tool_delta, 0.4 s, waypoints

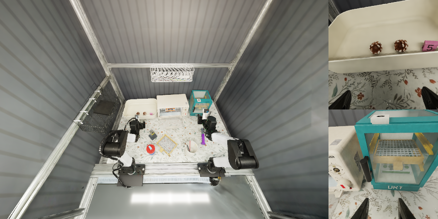R 330 721 522, -5 29 96, 100 2 5, 41. L -264 808 510, -12 43 89, 99 11 8, 93. Camera 882, -1 77 63, 100 1 0

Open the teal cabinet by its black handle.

R505477513510503495499
